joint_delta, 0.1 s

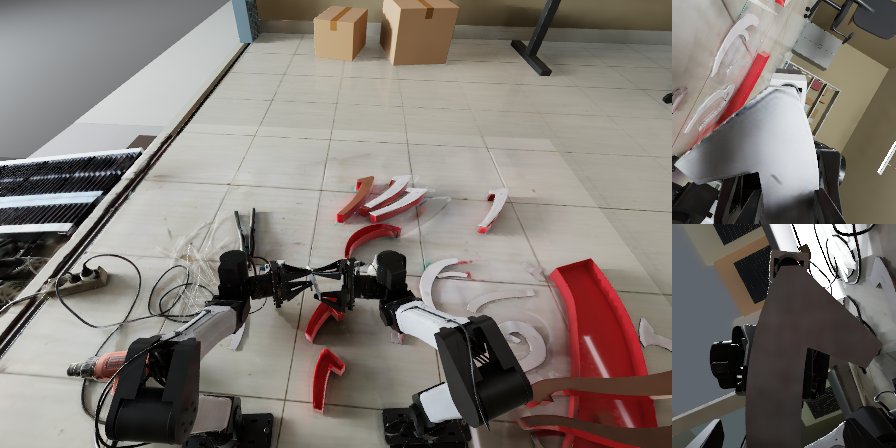R joints 18 82 32 40 -64 105, 272 18 202, 14 99 -8, -42 -1 -91, 69. L joints -5 80 33 28 70 -102, 295 45 195, 25 -96 -12, 50 2 87, 29. Camera -119 -8 854, 67 -3 -74, -4 -100 1

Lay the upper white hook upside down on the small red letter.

R500493502501497502501 L500500500500500500496
